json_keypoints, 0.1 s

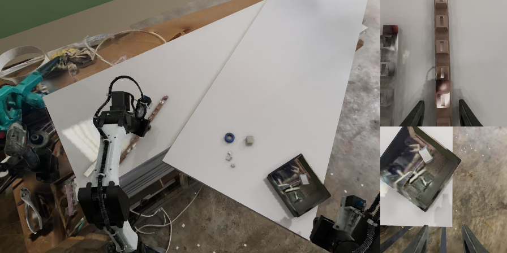R 307 -258 325, 53 -2 -85, -5 -100 -1, 42. L 420 412 213, 49 -3 -87, -5 -100 0, 43. Camera 97 52 970, 46 21 -86, 42 -91 0
{"right": {"points": [243.9, -255.7, 427.2, 309.1, -226.9, 325.8, 305.8, -289.0, 325.1]}, "left": {"points": [360.7, 415.4, 316.8, 418.5, 380.8, 212.6, 421.5, 443.6, 212.4]}}

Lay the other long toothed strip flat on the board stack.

{"right": {"points": [243.8, -255.7, 427.3, 309.0, -226.6, 325.9, 305.8, -289.1, 325.2]}, "left": {"points": [360.3, 412.5, 317.9, 420.3, 376.1, 215.6, 424.4, 439.5, 215.1]}}
